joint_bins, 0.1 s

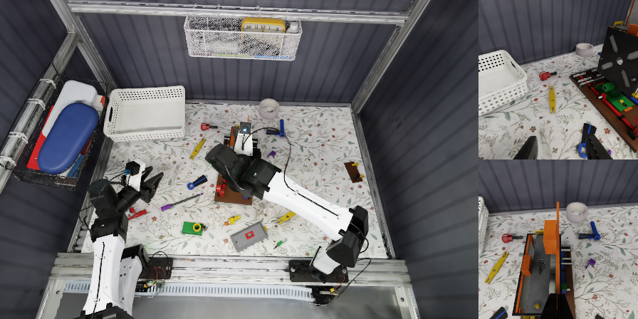R joints 58 95 95 -52 52 45, 323 -36 296, 86 -9 -50, -10 -99 0, 3. L joints 17 39 23 -5 45 17, 273 260 202, 83 -50 -24, -51 -86 0, 42. Camera -100 -15 981, 48 -1 -88, 2 -100 2

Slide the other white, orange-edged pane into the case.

128 127 121 134 128 128 0 128 128 128 128 128 128 117
